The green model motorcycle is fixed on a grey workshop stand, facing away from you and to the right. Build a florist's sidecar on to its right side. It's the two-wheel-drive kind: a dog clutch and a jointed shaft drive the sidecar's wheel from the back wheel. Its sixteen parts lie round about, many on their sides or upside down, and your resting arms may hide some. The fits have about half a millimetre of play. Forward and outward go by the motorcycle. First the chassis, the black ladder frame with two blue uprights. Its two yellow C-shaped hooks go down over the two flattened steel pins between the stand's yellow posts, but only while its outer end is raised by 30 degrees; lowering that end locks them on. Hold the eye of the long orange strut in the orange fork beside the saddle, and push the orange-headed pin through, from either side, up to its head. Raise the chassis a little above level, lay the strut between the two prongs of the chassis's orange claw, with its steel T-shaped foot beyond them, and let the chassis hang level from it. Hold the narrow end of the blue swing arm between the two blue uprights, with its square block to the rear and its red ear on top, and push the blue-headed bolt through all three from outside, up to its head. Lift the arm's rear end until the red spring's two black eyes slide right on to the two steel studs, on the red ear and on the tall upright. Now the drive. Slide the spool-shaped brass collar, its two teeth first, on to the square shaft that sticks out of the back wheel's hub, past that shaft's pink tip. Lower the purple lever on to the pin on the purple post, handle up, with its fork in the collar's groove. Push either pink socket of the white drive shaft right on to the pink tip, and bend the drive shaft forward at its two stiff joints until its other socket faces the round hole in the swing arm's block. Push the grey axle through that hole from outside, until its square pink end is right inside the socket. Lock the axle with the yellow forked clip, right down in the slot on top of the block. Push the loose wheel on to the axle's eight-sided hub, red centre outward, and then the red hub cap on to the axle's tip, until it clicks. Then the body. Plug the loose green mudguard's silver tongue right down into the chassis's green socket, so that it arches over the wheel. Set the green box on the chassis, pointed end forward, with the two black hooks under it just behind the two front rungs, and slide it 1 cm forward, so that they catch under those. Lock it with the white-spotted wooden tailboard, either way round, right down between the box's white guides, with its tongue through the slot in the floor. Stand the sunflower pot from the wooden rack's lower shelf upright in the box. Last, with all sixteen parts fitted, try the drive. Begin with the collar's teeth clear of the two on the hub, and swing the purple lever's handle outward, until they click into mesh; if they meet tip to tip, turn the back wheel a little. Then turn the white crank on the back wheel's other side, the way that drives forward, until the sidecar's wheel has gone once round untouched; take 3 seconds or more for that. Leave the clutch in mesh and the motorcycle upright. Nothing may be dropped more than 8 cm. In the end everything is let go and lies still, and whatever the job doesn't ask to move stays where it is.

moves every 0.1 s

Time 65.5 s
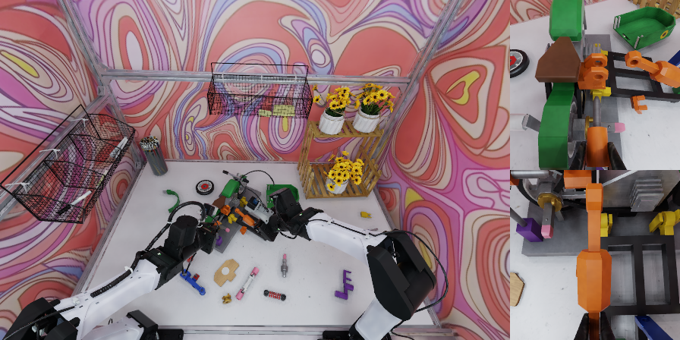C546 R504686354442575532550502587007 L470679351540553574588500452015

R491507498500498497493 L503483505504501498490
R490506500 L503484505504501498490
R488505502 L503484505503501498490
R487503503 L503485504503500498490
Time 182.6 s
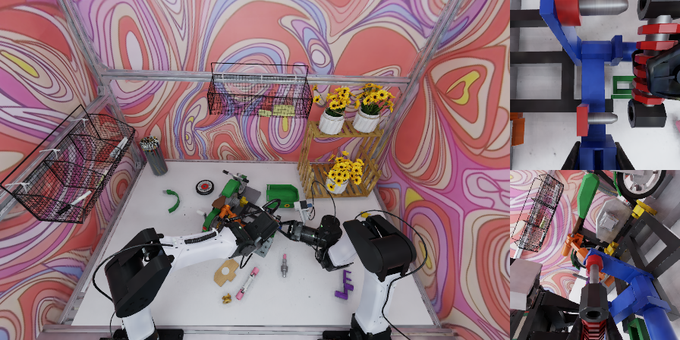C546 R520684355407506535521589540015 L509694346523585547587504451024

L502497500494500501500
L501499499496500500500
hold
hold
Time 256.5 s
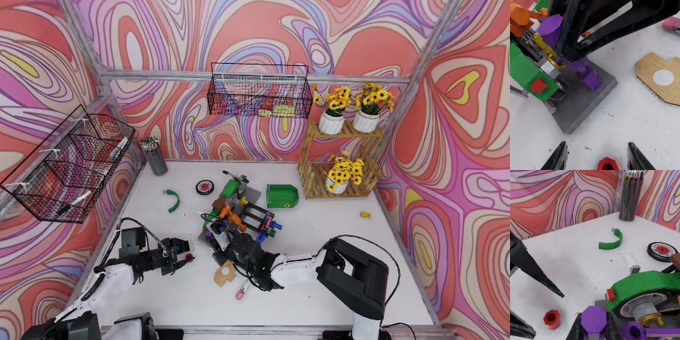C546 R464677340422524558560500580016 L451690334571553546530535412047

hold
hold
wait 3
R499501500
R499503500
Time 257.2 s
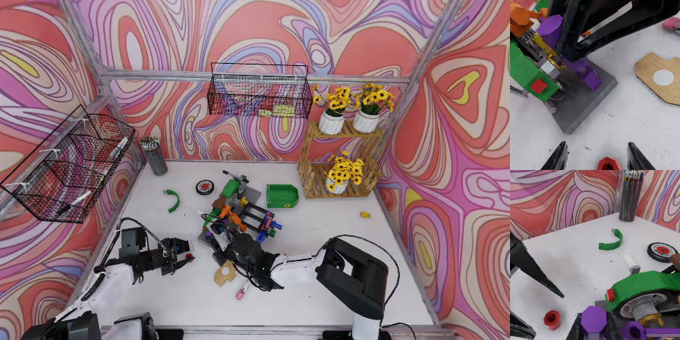C546 R464677340422524558560500580016 L451690334571553546530535412047

R499506500
R499508500
R500509500
R500508501500500500490
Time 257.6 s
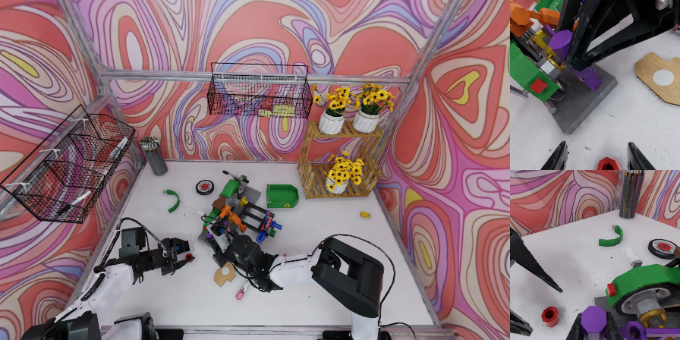C546 R464680340422524558560500580016 L451690334571553546530535412047

R500505501
R500502500
hold
hold
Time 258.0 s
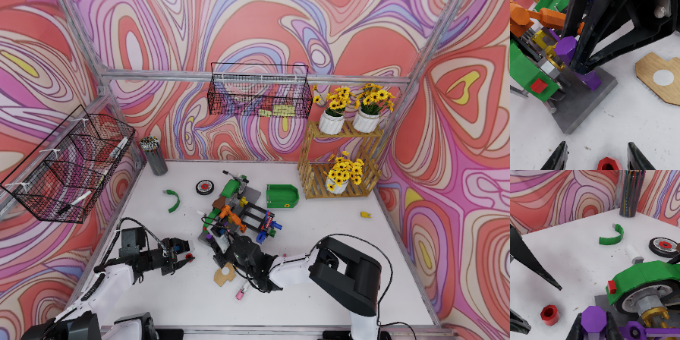C546 R464681340422524558560500580016 L451690334571553546530535412047

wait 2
R499502501
R499504501500501501490
R499508501
R499510501
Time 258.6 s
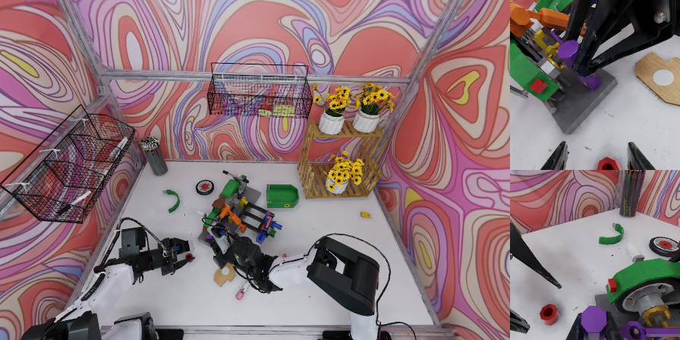C546 R464683340422524558560500580016 L451690334571553546530535412047

R499510501500500500490
R500505500
R501504500499500500490
R501506500499500498490
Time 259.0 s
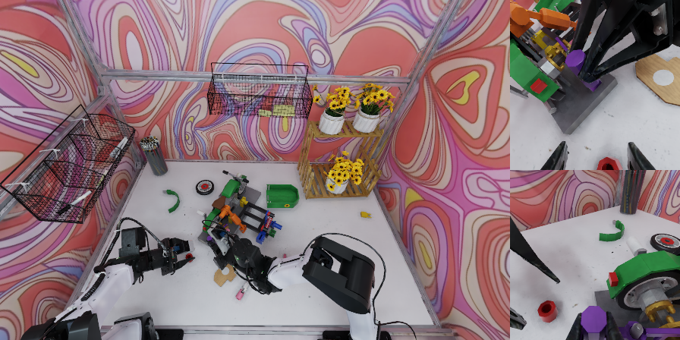C546 R464684340422524558560500580016 L451690334571553546530535412047

R501509499498500497490
R501509500498500497490
R501508500498500498490
R501508500498500497490
R501508500498501497490
R501508500498501497490
R501508500498500497490
R501508500498500497490
R501508500498500498490
R501508499
R501508500
R501508499
R501508500
R501507499
R501505500
R501502500500500499490
R501502500500500499515
R501502500500500499515
R501502500500500499513
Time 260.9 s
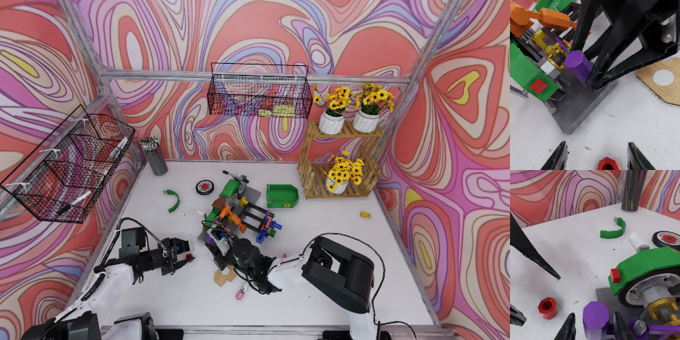C546 R464686340422526557559500581030 L451690334571553546530535412047

R501498501
R501497501
R501497501
R501497501
R501497501
R501497501
R501498501
R501498501
R501498501
R501498501
R501498501
R501498501
R500498501
R500498500
R500498500
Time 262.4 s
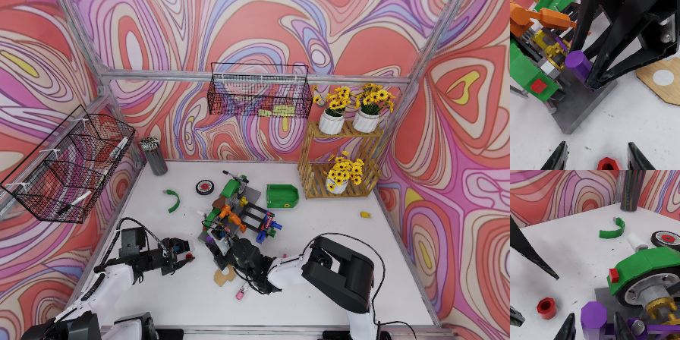C546 R464686340423526558560499580030 L451690334571553546530535412047

hold
R505496497
R509494493500500501500
R520492485
R526488479
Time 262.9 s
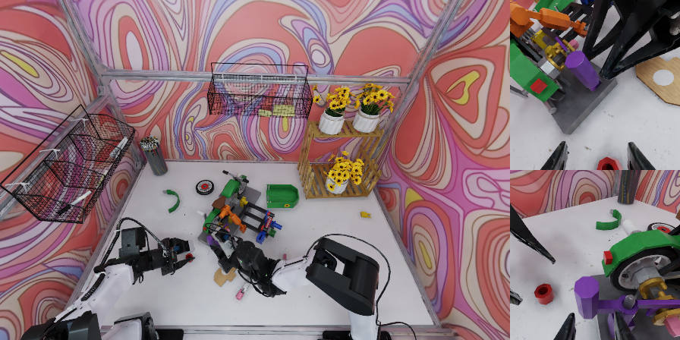C546 R470689338425530559561498579030 L451690334571553546530535412047

R525478487501495501500 L507498494496497502495
R520466499503491501500 L514496488493494504495
R515465510503484498500 L522498484487489506494
R516474513502479493500 L522504483481483508494
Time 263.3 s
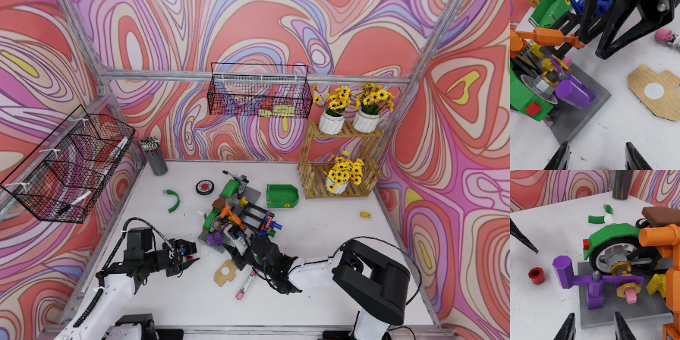C546 R480684341425534556558495581030 L458686330569557545528536411042

R513483511501475489500 L520512485476478509494
R507483507501472488500 L515515489474474511494
R504480506502470488500 L512510495476472512494
R506479505502469488500 L512504500479471513494
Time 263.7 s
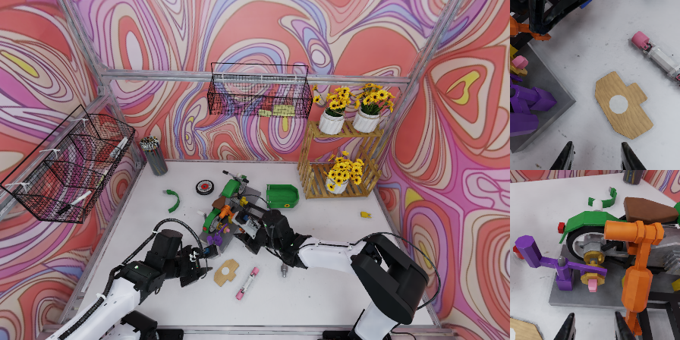C546 R488683349423548542542489590030 L468689323557573537536519409036

R507480505501469488500 L512502501481471513500
R509483505501469488500 L512504499482471513500
R509488505500469487500 L512505497482471514500
R511497505498469485500 L514502497484472513500
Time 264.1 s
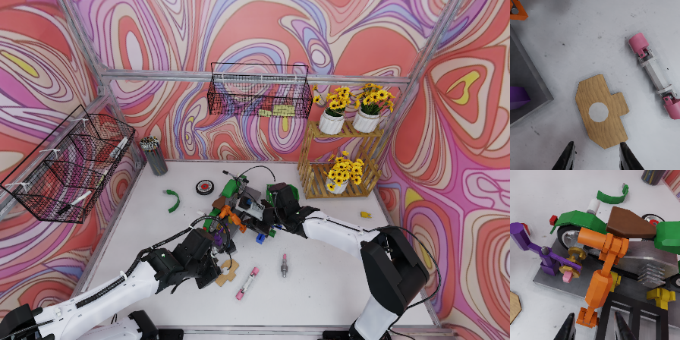C546 R493677357423558526520483597030 L476691319539587529550507414034

R512503510497472486500 L516502497484474513500
R513504514496475488500 L515503495484475513500
R509504506496481493500 L507502497489480511500
R502502494496486498500 L508503495489481511500
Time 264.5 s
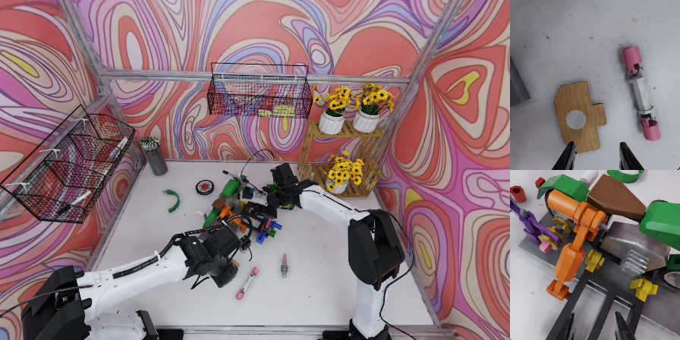C546 R499679366429569513502483599030 L483692318525594521563501422034

R497499485497489501500 L510503493487481512500
R490493487498491504500 L518505491485481514500
R488491492499493505500 L518505490485481514500
R487489494500494506500 L508505491488485511500
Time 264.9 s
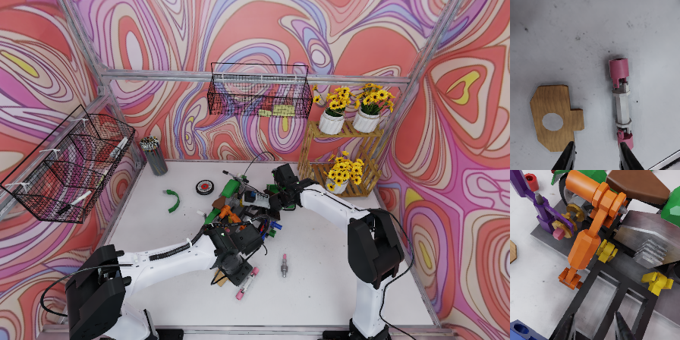C546 R501681363431572507497487599030 L491693315512599510575498434034

R487489496500495506500 L503505490491488509500
R488490497500496506500 L502505491493491508500
R490493497500497504500 L506506492495493507500
R494497498500498503500 L506506494496495506500
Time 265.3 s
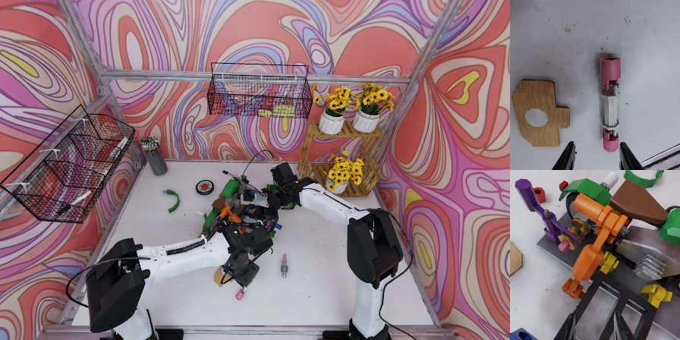C546 R498678362428569504493487599030 L494695313506600504580497440034

R497499500 L504505494497496505500
L504504496497496505500
R500500502 L505504496497496505500
L505505496497497505500
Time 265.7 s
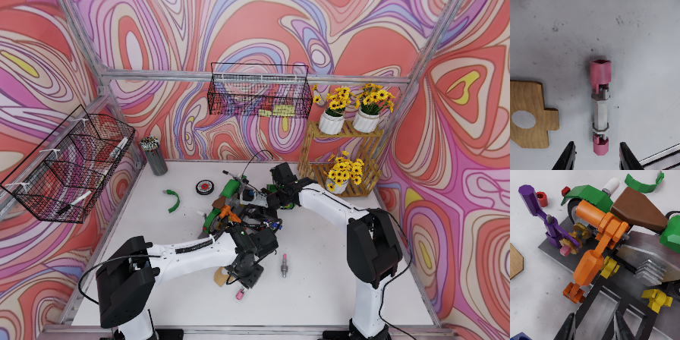C546 R497678362426568504493486599030 L497696312505600501582497442034

L502504497498497505500
L499503497499498504500
R501502500 L498502499499498504500
R501502500 L497501499499499504500
